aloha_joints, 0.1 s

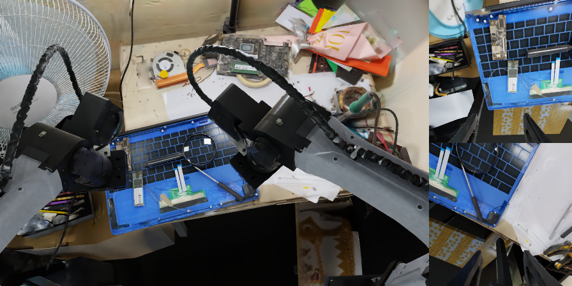R joints 47 99 84 -69 6 8, 242 -72 146, 15 1 -99, 63 -77 9, 47. L joints -24 80 58 -60 -2 -28, 236 211 114, 14 -2 -99, 6 -100 3, 53. Camera 29 17 810, 36 -1 -93, -4 -100 0
[-0.422, 1.391, 1.005, -1.046, -0.042, -0.485, 0.56, 0.829, 1.725, 1.465, -1.204, 0.106, 0.137, 0.51]

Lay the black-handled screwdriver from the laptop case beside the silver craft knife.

[-0.453, 1.467, 0.960, -0.973, -0.015, -0.539, 0.52, 0.876, 1.828, 1.452, -1.137, 0.086, 0.095, 0.47]
